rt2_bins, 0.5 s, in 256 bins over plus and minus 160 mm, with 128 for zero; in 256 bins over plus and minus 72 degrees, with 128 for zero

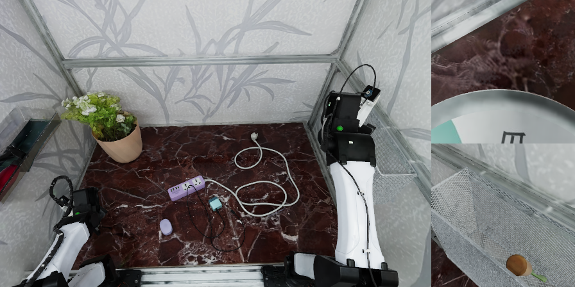R 300 -449 436, 58 -71 -39, -77 -64 3, 54. L 193 434 72, 33 55 -77, 86 -52 0, 79. Camera -151 -55 896, 65 0 -76, -2 -100 -1

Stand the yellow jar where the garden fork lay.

0 128 128 128 128 128 128 101 101 116 109 125 126 145 147
